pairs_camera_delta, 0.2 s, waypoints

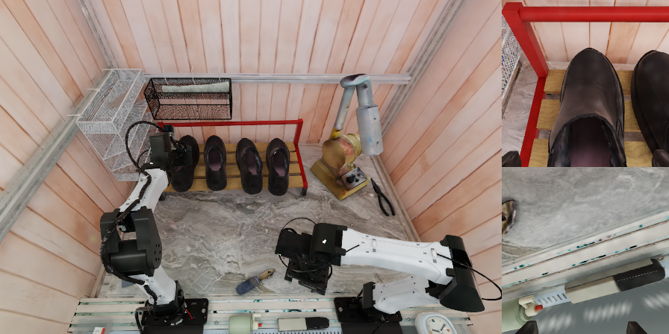R 147 340 679, -8 75 66, 93 29 -22, 61. L -285 -57 899, -8 -29 95, 100 -5 6, 91. Camera 871, 1 -64 -77

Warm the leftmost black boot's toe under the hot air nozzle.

R: position x=+0 y=+0 z=+0 rotation rx=-0.2 ry=+0.4 rz=+0.2 grip=-1 | L: position x=+0 y=+22 z=+14 rotation rx=-2.6 ry=+0.0 rz=-0.3 grip=+1
